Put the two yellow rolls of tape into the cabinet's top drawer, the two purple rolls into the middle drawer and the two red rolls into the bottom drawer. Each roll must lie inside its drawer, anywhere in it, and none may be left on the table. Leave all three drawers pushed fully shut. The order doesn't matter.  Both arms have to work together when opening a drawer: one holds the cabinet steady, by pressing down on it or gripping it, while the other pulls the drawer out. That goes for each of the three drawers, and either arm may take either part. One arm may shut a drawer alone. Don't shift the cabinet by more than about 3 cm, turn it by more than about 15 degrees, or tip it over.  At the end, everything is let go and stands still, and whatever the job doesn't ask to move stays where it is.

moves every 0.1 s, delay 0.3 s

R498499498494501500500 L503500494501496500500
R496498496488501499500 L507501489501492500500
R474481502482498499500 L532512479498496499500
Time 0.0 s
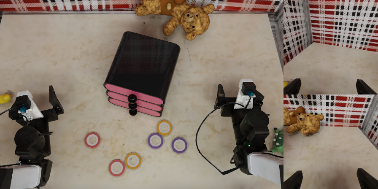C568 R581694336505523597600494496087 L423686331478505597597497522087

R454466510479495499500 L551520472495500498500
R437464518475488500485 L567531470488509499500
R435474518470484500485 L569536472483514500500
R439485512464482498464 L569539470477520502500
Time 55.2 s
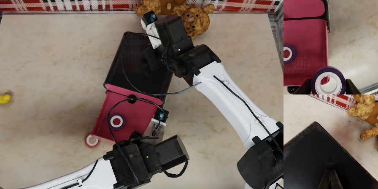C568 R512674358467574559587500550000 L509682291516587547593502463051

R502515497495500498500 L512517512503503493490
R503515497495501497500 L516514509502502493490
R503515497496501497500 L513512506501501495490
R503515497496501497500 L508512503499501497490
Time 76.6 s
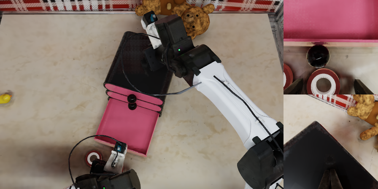C568 R512674358467574559587500550000 L486718276516587547594500467080

R502515497495500498500 L496501501
R502515497495500498500 L495501501
R502515497495500498500 L495501501
R502515497495500498500 L496501500
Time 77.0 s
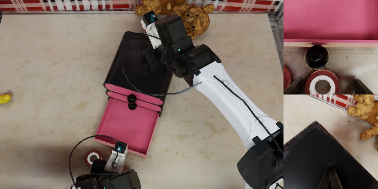C568 R512674358467574559587500550000 L486719276516587547595500468080

R502515497495500498500 L496501499
R502515497495500498500 L497501499
R502515497495500498500 L498501499
R502515497495500498500
R502515497495500498500
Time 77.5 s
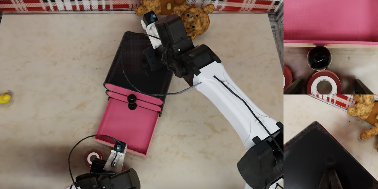C568 R512674358467574559587500550000 L486719276516587547595500468080

R502515497495501498500
R502515497495500498500
R502515497495500498500
R502515497495500498500 L500500500500500499461
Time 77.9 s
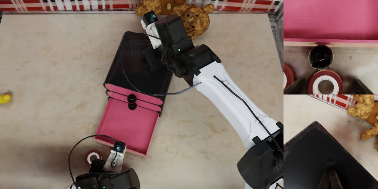C568 R512674358467574559587500550000 L485719276515587547595501468080

R502515497495500498500 L500500500500500499461
R502515497495500498500 L500500500500500499480
R502515497495500498500 L501499500500500499490
R502515497495500498500 L501499500500500499490
R502515497495500498500 L501499500500500499490
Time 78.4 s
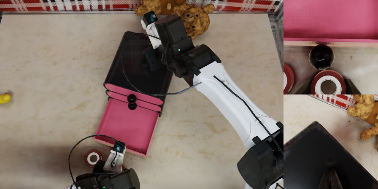C568 R512674358467574559587500550000 L485719276514587547595501468051

R502515497495501498500 L497491497500499501490
R502515497495500498500 L492484494
R502515497495500498500 L489470484499502503490
R502515497495500498500 L490459476500505504490
R502515497495500498500 L509447490499513503490
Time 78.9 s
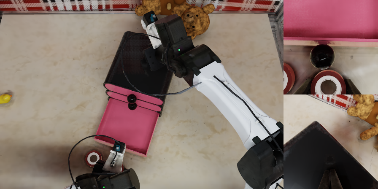C568 R512674358467574559587500550000 L484719276514587547595502469051

R502515497495500498500 L523442508499519502490
R502515497495500498500 L539451543501521498490
R502515497495500498500 L550464563502524496490
R502515497495501498500 L548493572502519497490
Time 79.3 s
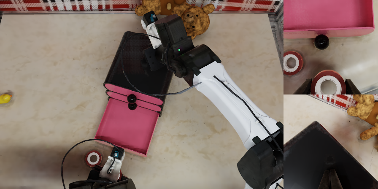C568 R512674358467574559587500550000 L485706272518587546592501462051

R502515497495500498500 L548510573503515495490
R502515497495500498500 L537520553503509495490
R502515497495500498500 L528522537503505495490
R502515497495500498500 L523516522504504494490
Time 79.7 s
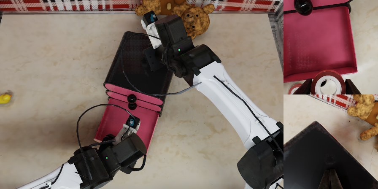C568 R512674358467574559587500550000 L495699292522587543588501453051

R502515497495500498500 L521513516504503494490
R502515497495500498500 L514514509502503496490
R502515497495500498500 L507517505499502499490
R502515497495500498500 L505511503
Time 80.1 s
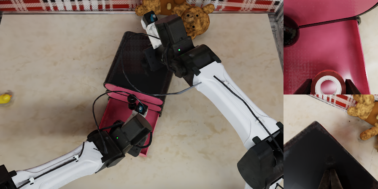C568 R512674358467574559587500550000 L499709302522587543587502451051

R502515497495500498500 L506505504
R502515497495500498500 L507500503500503497490
R502515497495500498500 L507500503501503497490
R502515497495500498500 L507500502500503498490
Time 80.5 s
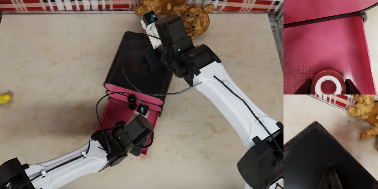C568 R512674358467574559587500550000 L500714303522588543587502451051

R502515497495500498500 L507499502500502498490
R502515497495500498500 L506499502
R502515497495500498500 L505498503
R502515497495501498500 L505497503
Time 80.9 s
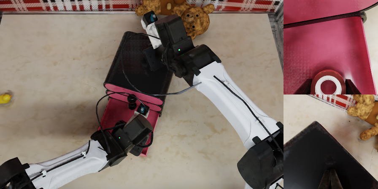C568 R512674358467574559587500550000 L500714303522588543587502450051

R502515497495500498500 L504497503
R502515497495500498500 L503497502
R502515497495500498500 L503497502
R502515497495500498500 L501498501
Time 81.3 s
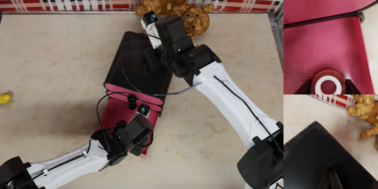C568 R512674358467574559587500550000 L501715303524588542586501449051

R502515497495500498500
R502515497495501498500
R502515497495501498500
R502515497495500498500 L500499500500500500514
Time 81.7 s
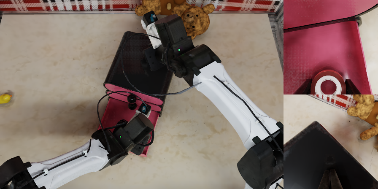C568 R512674358467574559587500550000 L502714304524587542586500449051

R502515497496500498500 L500499500500500500509
R502515497495500498500 L500499500500500500506
R502515497495500498500
R502515497495500498500
R502515497495500498500
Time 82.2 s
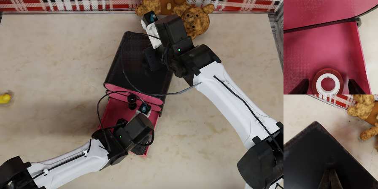C568 R512674358467574559587500550000 L502714304525587542586500449061

R502515497495500498500
R502515497495500498500 L494491494499500502500
R502515497495500498500 L489481490498500504500
R502515497495500498500 L478463479498496504500
R502515497495500498500 L469448470499493503500
R502515497495500498500 L453454462500490501513
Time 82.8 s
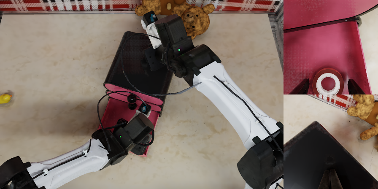C568 R512674358467574559587500550000 L501714304524588542586501449060

R502515497495500498500 L441469456501488501513
R502515497495500498500 L430501458500487501514
R502515497495500498500 L426526462499487502507
R502515497495500498500 L438541473499489502500
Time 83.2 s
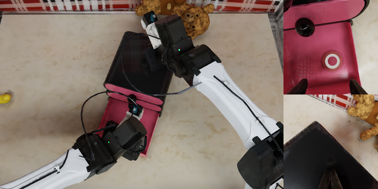C568 R512674358467574559587500550000 L492695295525585546589498454073

R502515497495500498500 L452544483500490500500
R502515497495500498500 L469540494501492500500
R502515497495501498500 L481535500502494499500
R502515497495500498500 L494525505503496498500
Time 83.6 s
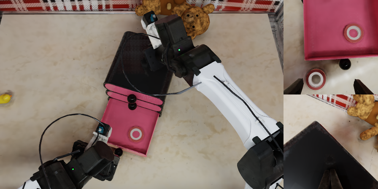C568 R512674358467574559587500550000 L474702285521586547592498462079

R502515497495500498500 L500520508503497498500
R502515497495500498500 L499519505501498500500
R502515497495500498500 L494520501500498502500
R502515497495500498500 L492516498
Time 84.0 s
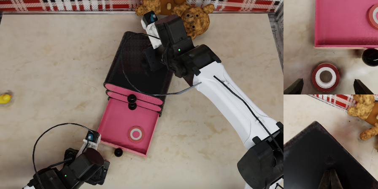C568 R512674358467574559587500550000 L467713283518587547594499466079

R502515497495501498500 L493511498
R502515497495500498500 L495506499
R502515497495500498500 L495505499
R502515497495500498500 L494506498
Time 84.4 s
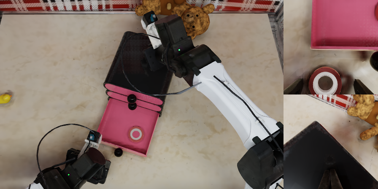C568 R512674358467574559587500550000 L467718284517587547595499467079

R502515497495500498500 L494506498
R502515497495501498500 L494505498
R502515497495500498500 L496503500
R502515497495500498500 L498501500
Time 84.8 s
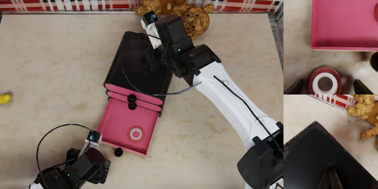C568 R512674358467574559587500550000 L467718284517587547595499467079

R502515497495500498500
R502515497495500498500
R502515497495501498500
R502515497495500498500
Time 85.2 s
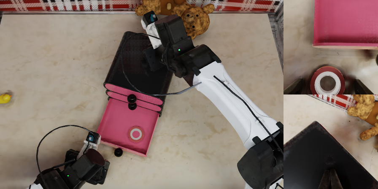C568 R512674358467574559587500550000 L466719284516587547595500468079

R502515497495500498500 L500500500499500500462
R502515497495501498500 L500500500499500500462
R502515497495500498500 L500500500499500500479
R502515497495500498500 L500500499499500500490
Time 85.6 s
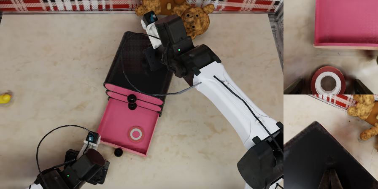C568 R512674358467574559587500550000 L466719284515587547595501468070

R502515497495501498500 L501500499499500500490
R502515497495500498500 L501500499499500500490
R502515497495500498500 L492492492497500503490
R502515497495500498500 L484483484495499506490
R502515497495500498500 L488455485495498506490
R502515497495500498500 L496431489497496505490
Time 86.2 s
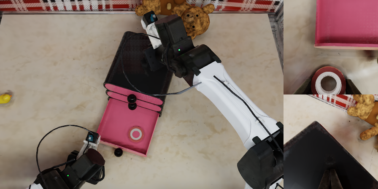C568 R512674358467574559587500550000 L465719283515587547595501468051

R502515497495500498500 L518432511501497500490
R502515497495500498500 L532447528503497496490
R502515497495500498500 L536480547503493497490
R502515497495501498500 L539498563504488497490
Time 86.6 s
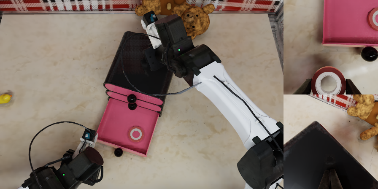C568 R512674358467574559587500550000 L467703283514587546595501469051

R502515497495500498500 L539512564505484495490
R502515497495500498500 L541514561507482494490
R502515497495500498500 L531518543506487494490
R502515497495501498500 L521520529505491495490
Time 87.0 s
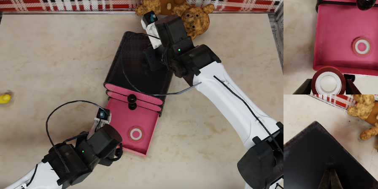C568 R512674358467574559587500550000 L478700298509588546597502478051

R502515497495500498500 L510516518505495496490
R502515497495500498500 L506515515505498497490
R502515497495500498500 L500517509502499500490
R502515497495500498500 L495518505500498502490
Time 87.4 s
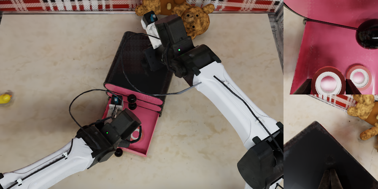C568 R512674358467574559587500550000 L486707307506588548599500486051

R502515497495501498500 L496512503
R502515497495500498500 L498507502
R502515497495500498500 L499503502
R502515497495500498500 L499502502
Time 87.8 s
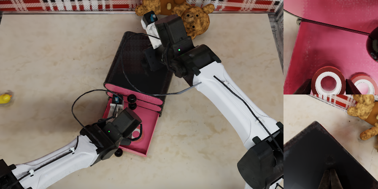C568 R512674358467574559587500550000 L486713309506587548599500488051

R502515497495500498500 L498502501
R502515497495500498500 L498502501
R502515497495500498500 L498502501
R502515497495500498500 L498502501
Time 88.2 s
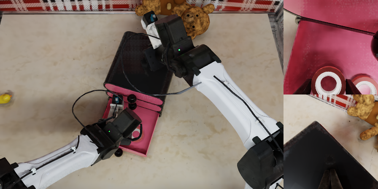C568 R512674358467574559587500550000 L486713309506587548599500488051

R502515497495500498500
R502515497495500498500
R502515497495500498500
R502515497495500498500
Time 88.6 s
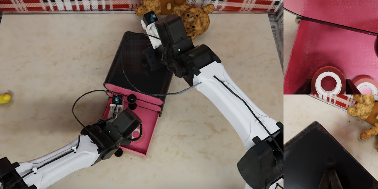C568 R512674358467574559587500550000 L485714310505587549599501489051

R502515497495500498500
R502515497495500498500 L500500499500501500514
R502515497495500498500 L500500499500501500509
R502515497495500498500 L500500499500501500506
R502515497495501498500
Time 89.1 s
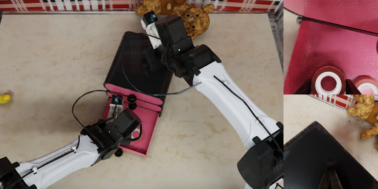C568 R512674358467574559587500550000 L485714310505587549599501489054

R502515497495500498500
R502515497495500498500
R502515497495500498500
R502515497495500498500 L496490494498499502500
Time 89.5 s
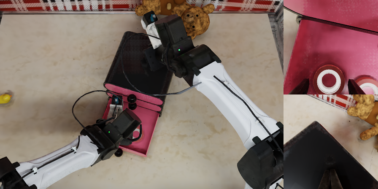C568 R512674358467574559587500550000 L485714310505587549599501489061

R502515497495500498500 L491482488495498504500
R502515497495500498500 L486458478505501503494
R502515497495500498500 L485435472516504500494
R502515497495500498500 L479441460524506495470
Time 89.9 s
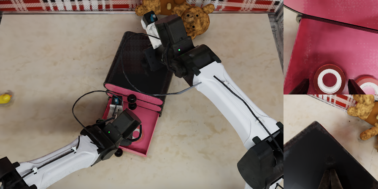C568 R512674358467574559587500550000 L484714309503588548599503488061

R502515497495500498500 L473462452527506494473
R502515497495500498500 L474501454525505493467
R502515497495501498500 L484519461525505489480
R502515497495500498500 L503527483521508486490
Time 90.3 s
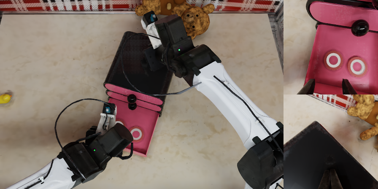C568 R512674358467574559587500550000 L480697299510578561598501482036

R502515497495500498500 L519525501516510484500
R502515497495500498500 L524512520509507488500
R502515497495500498500 L525503528504506494500
R502515497495501498500 L527487533506504492500
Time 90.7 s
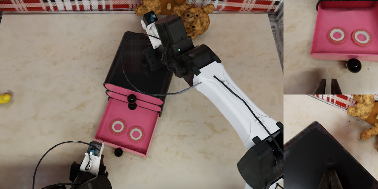C568 R512674358467574559587500550000 L472709284522565573595503469009

R502515497495500498500 L528478535510504490500
R502515497495500498500 L536469545517505486500
R502515497495500498500 L540464556522506484500
R502515497495500498500 L541467564524506484500
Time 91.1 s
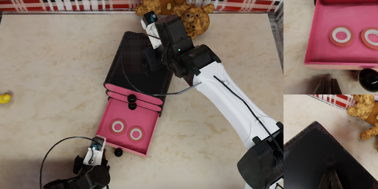C568 R512674358467574559587500550000 L473716291522563575595504469009

R502515497495501498500 L542465568525505484500
R502515497495501498500 L539469564523505486500
R502515497495500498500 L535473560521504488500
R502515497496500498500 L528482545512504492500
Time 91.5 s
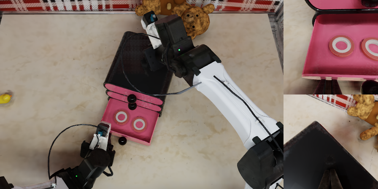C568 R512674358467574559587500550000 L478716306524553581595504469009

R502515497495500498500 L522491532505504495500
R502515497495500498500 L517489523503503496500
R502515497495500498500 L514491520502502496500
R502515497495500498500 L511494513502502497500
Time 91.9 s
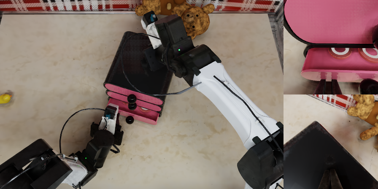C568 R512674358467574559587500550000 L484715322526542587595504470009

R502515497495500498500 L509496508501502498500
R502515497495500498500 L508498504501502498500
R502515497495500498500 L508497504501502498500
R502515497495500498500 L508497504501502498500
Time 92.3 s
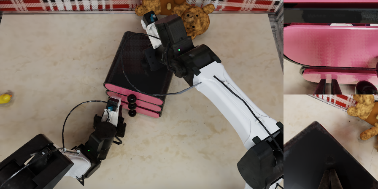C568 R512674358467574559587500550000 L486713327527539588595502470009

R502515497495501498500 L508496504501502498500
R502515497495501498500 L507496503501502498500
R502515497495500498500 L505497502
R502515497495500498500 L503498501
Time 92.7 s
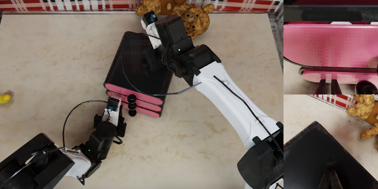C568 R512674358467574559587500550000 L486713328527539588595502470009

R502515497495500498500 L502499501
R502515497495501498500 L502498501
R502515497495500498500 L501498501
R502515497495500498500 L501497501
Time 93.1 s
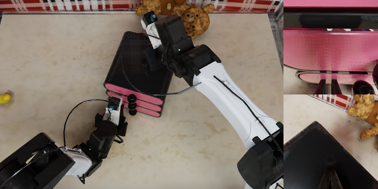C568 R512674358467574559587500550000 L487713328528539588595502469009

R502515497495500498500 L501497501
R502515497495500498500 L501497501
R502515497495500498500 L501497501
R502515497495500498500 L501497501
R502515497495501498500 L501497501
R502515497495501498500 L501498501
R501502498495500498500 L497493490503499497500
R500489500495500498500 L492489479505498495500
R506474490496500498539 L475492454498496503532
R511461482499500500539 L459497432489494513532
R513450477503500502540 L470468443494497506540
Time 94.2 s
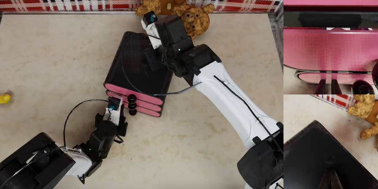C568 R513674357468576557587500550000 L487713327529538588595501469009

R512439476506500505532 L484450459499499500530
R505441490510500507523 L487477476497498502519
R497444504515500509507 L486508485493497507500
R491450514516500510500 L487529491490497510500
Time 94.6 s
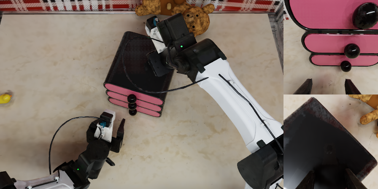C568 R518673348475585546587499549054 L484697312532533589594499467058

R488453519517500511500 L488527493492497509500
R487452520518500511500 L490519494494498506500
R486451522519500512500 L491516495495498505500
R486452522519500512500 L492514495496498504500
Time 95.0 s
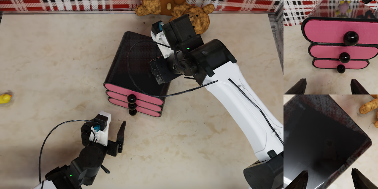C568 R522670342478588541587499549069 L483691309532532589594498467069

R486456521517500511500 L494510496497499503500
R488466519514500509500 L496507497
R490481515510500506500 L497504498
R493494511505500504500
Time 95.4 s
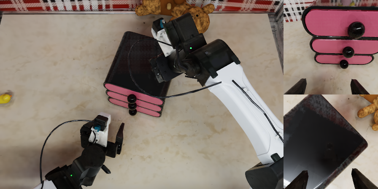C568 R521665343475585546587499549069 L481694308529537588595500468069

R495500507503500502500
R497503504 L500497500
R499505502 L501497501
R500507500
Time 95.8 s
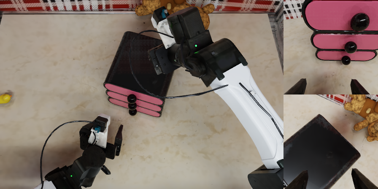C568 R519658347470578554587499549069 L480696307528539588595502469069

R500506499
R500504499
R500503499
R501503499
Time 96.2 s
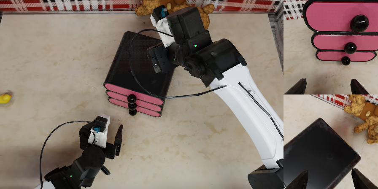C568 R518658348469577556587500549069 L480696307528539588595501469069

R501503500
R501503500
R501503500
R501503500
R501503500
R501503500
R501503500
R500502500
R500502500
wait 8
